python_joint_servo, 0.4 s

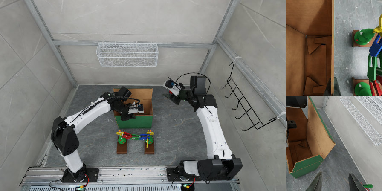R joints 1 76 87 -46 -41 -52, 350 -188 354, 60 66 -45, 80 -45 40, 40. L joints -38 103 93 -58 22 48, 290 -1 173, 3 -51 -86, -100 0 -4, 2. Camera -124 -42 876, 65 -2 -76, -1 -100 2
right.servo_j([0.013, 1.332, 1.515, -0.809, -0.715, -0.914])
right.gripper.move(0.040)
left.servo_j([-0.661, 1.802, 1.623, -1.017, 0.387, 0.843])
left.gripper.move(0.002)

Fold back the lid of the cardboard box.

right.servo_j([0.190, 1.406, 1.742, -1.004, -0.495, -1.179])
left.servo_j([-0.660, 1.805, 1.625, -1.039, 0.394, 0.840])
left.gripper.move(0.000)
